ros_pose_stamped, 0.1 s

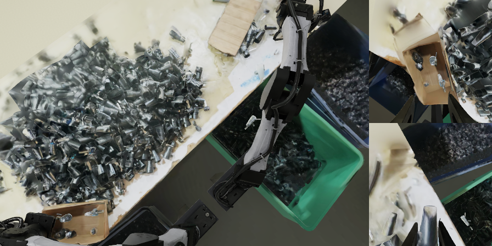R 229 -611 105, -20 -49 -85, -87 48 -7, 23. L 305 385 200, 16 13 -98, 58 -82 -2, 42. Camera 135 20 993, 15 -14 -98, -69 -72 0
right_pose: {position: {x: 0.2287, y: -0.6111, z: 0.1051}, orientation: {x: 0.480, y: -0.834, z: 0.168, w: 0.214}}
right_gripper: {position: 0.0231}
left_pose: {position: {x: 0.3047, y: 0.3852, z: 0.1996}, orientation: {x: -0.948, y: -0.301, z: -0.099, w: 0.040}}
left_gripper: {position: 0.0421}

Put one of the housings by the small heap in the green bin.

right_pose: {position: {x: 0.2066, y: -0.5830, z: 0.1146}, orientation: {x: 0.497, y: -0.828, z: 0.171, w: 0.199}}
right_gripper: {position: 0.0193}
left_pose: {position: {x: 0.3048, y: 0.3853, z: 0.1995}, orientation: {x: -0.947, y: -0.301, z: -0.100, w: 0.039}}
left_gripper: {position: 0.0420}
